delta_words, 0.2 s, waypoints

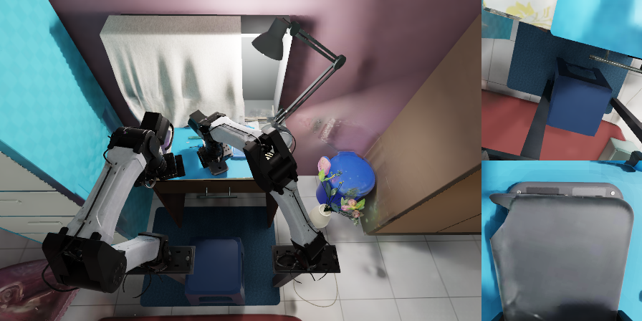R -85 825 498, -3 100 9, 90 -2 44, 70. L -226 678 356, -6 98 18, 96 1 27, 94. Camera 856, 1 85 52, 100 -1 0

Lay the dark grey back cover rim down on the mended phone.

R right 1 down 5 away 5 tipnear 1 close 41 L right 0 close 1
